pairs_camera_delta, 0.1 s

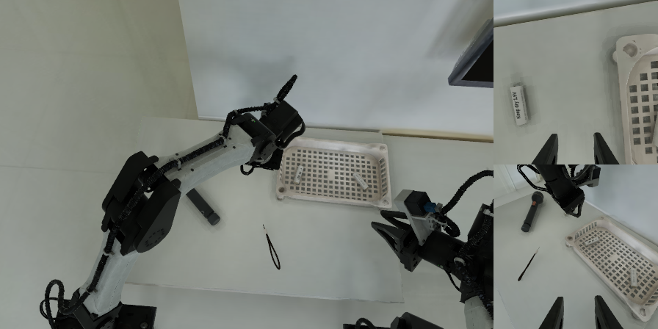R 260 108 714, -64 -33 69, 70 -62 35, 28. L 33 -21 925, 4 8 100, 98 20 -5, 32. Camera 874, 2 -46 -89

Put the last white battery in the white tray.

R: rotation rx=-0.1 ry=+0.0 rz=+0.0 grip=-1 | L: position x=-33 y=-7 z=+8 rotation rx=-2.0 ry=-1.0 rz=-3.3 grip=+1
